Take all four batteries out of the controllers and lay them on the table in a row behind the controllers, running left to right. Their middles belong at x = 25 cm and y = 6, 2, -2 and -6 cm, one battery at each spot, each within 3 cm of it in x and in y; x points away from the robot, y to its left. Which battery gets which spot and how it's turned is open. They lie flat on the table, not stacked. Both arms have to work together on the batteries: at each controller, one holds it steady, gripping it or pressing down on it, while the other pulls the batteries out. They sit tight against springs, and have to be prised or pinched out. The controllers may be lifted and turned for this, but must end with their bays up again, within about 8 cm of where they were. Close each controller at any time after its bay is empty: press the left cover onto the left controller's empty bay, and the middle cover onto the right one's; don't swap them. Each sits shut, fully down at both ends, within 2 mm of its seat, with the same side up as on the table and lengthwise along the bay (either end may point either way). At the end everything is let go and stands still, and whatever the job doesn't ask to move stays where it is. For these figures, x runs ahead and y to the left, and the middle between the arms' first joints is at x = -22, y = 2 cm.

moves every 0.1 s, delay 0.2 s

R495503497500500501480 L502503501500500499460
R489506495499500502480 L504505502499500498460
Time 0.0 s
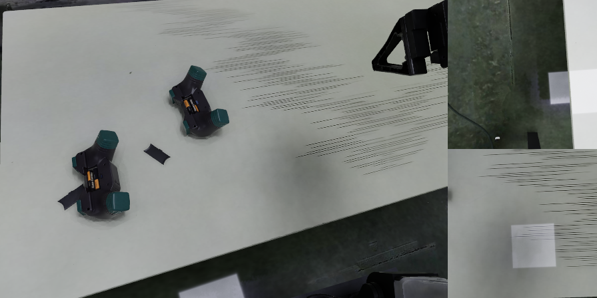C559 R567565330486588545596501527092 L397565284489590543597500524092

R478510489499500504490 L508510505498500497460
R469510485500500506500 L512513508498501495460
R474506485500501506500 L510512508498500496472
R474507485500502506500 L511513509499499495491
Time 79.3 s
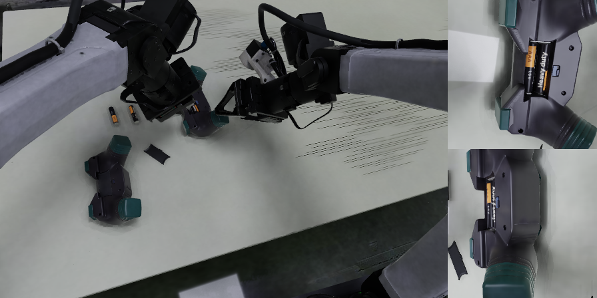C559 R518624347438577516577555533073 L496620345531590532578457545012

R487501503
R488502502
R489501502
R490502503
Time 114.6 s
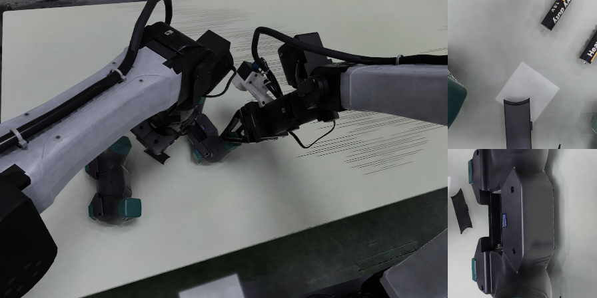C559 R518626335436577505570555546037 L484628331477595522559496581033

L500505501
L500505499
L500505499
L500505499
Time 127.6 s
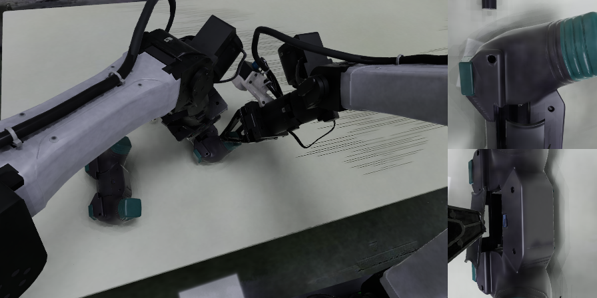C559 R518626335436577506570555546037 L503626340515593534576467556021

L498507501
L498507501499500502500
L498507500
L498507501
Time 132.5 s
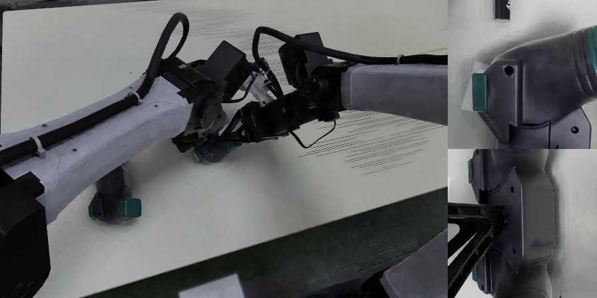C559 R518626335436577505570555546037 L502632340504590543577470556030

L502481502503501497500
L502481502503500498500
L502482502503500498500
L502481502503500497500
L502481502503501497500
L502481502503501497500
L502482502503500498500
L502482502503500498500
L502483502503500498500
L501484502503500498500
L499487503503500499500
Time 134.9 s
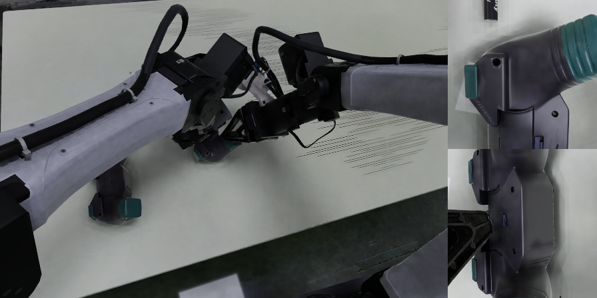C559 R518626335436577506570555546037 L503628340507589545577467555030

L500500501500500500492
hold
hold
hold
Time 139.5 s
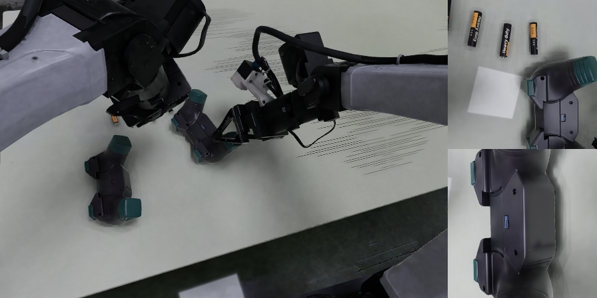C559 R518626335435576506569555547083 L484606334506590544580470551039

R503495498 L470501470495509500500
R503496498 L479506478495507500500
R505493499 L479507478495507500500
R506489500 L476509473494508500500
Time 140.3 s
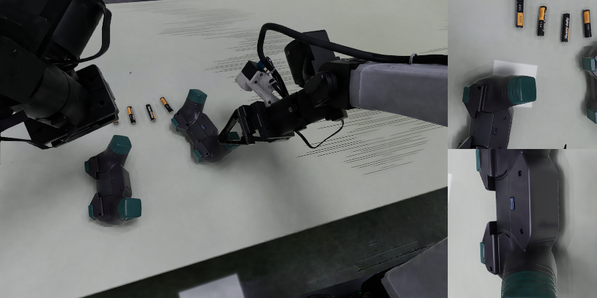C559 R520623333436577504570555546083 L463599319508591541587473542040

R508472508 L470510467492509501500
R505476509503500501500 L479508475494507500500
R507477509503500501500 L481507475494508500500
R510477508 L478509472493509500500
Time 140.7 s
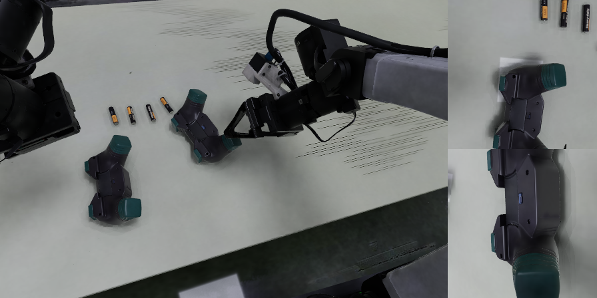C559 R523618333436577504570555545083 L454596312509592539589475537040

R514474510503500501500 L471509468492509500500
R509478510504499501500 L481508476494508499500
R514476512504499501500 L483508477494508499500
R519476512503499501500 L483510476493508499500
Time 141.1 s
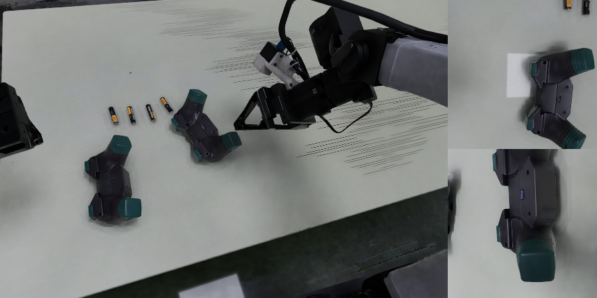C559 R526612333437577504570556545083 L445594305509593536592478533040

R521475515504500501500 L481511475493508499500
R518478514504499501500 L488510481495507498500
R515482511503498501500 L494511486495506497500
R512486511503498501500 L498513488494505497500
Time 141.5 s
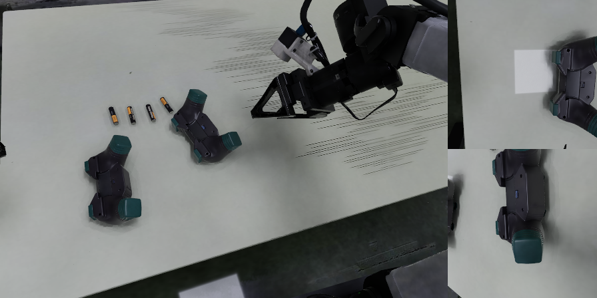C559 R533606336437577505571555544083 L437592299509593535594480529040

R510490510 L499515490494504497500
R508494508 L500514491494503497500
R507496508 L501514491494502497500
R506497508 L502514493494501497500
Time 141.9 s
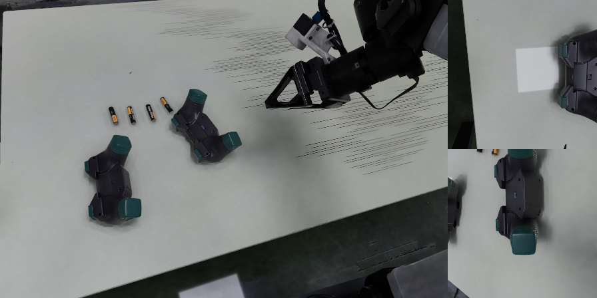C559 R537601337436577506570554547083 L435591297510593534595480525040

R506498508 L503514494495501497500
R507499508 L503514494495501497500
R506500507 L503514494495500497500
R504501507 L503514495495500497500
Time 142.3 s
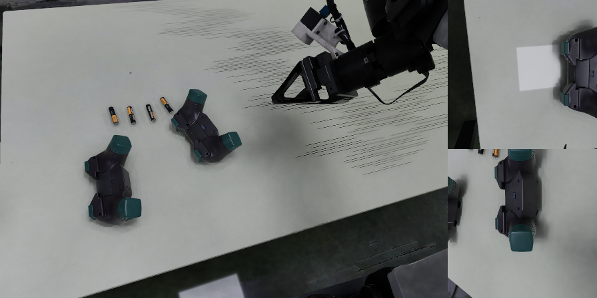C559 R539599338436577507569554548083 L434591296511594533595481524040

R502502506 L503511497496500497500
R501503506 L502508499497500498500
R501503506 L501506500
R501503505 L500505500
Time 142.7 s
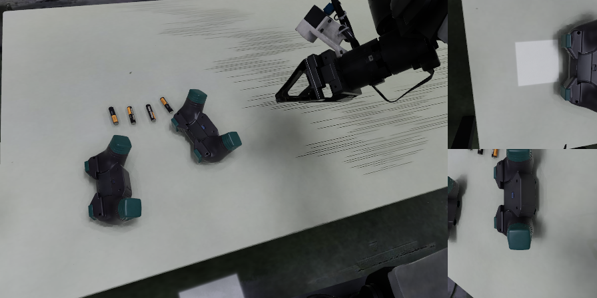C559 R540598338436577507569553549083 L435593295512594531595480524040

R501503504 L500504501
R500501502 L500503501
L500502501
hold
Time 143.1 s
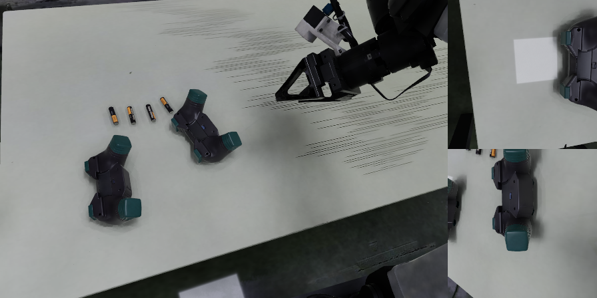C559 R540599339436576506569554547083 L435594295513595529595479524040

hold
hold
hold
hold
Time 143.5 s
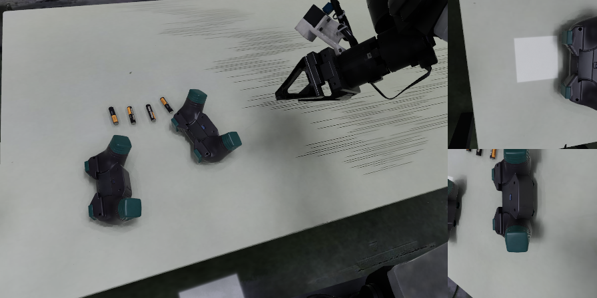C559 R540599340436576506569555547083 L435595295513595529595479525040

hold
hold
hold
hold
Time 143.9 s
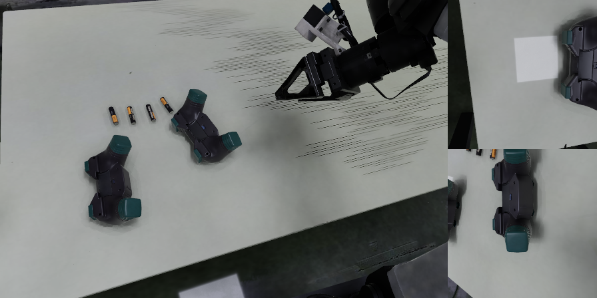C559 R540599340436576506569555547083 L435595295513595529595479525040

hold
hold
hold
hold
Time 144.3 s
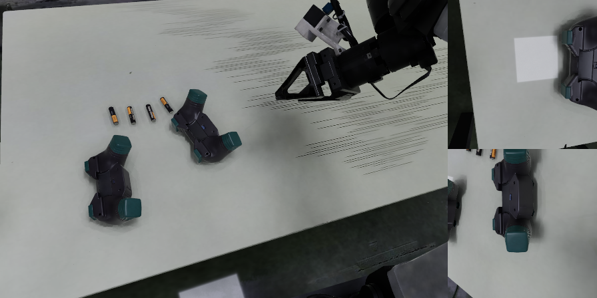C559 R540599340436576506569555547083 L435595295513595529595479525040

hold
hold
hold
hold
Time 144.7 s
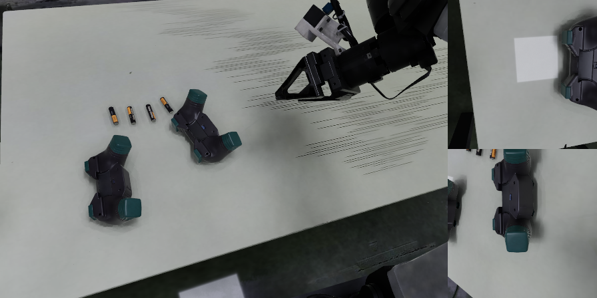C559 R540599340436576506569555547083 L435595295513595529595479525040

done
